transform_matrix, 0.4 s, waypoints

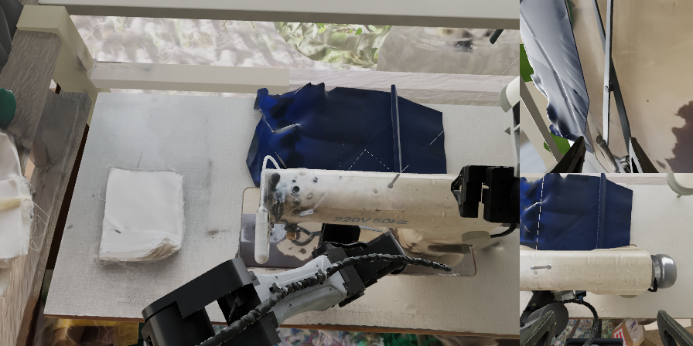R 274 -271 316, 47 0 -88, 1 -100 1, 93. L 295 -98 37, 69 0 -72, -72 10 -69, 42. Camera 48 35 822, 42 2 -91, 4 -100 0
right matrix: 0.881 0.007 0.472 0.274 0.009 -1.000 -0.003 -0.271 0.472 0.007 -0.881 0.316; gripper: 0.093
left matrix: -0.068 -0.722 0.689 0.295 -0.995 0.096 0.002 -0.098 -0.067 -0.686 -0.725 0.037; gripper: 0.042

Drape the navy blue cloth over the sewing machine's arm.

right matrix: 0.881 0.007 0.473 0.274 0.009 -1.000 -0.003 -0.271 0.473 0.007 -0.881 0.316
left matrix: -0.069 -0.725 0.685 0.293 -0.995 0.102 0.007 -0.096 -0.075 -0.681 -0.729 0.035; gripper: 0.048
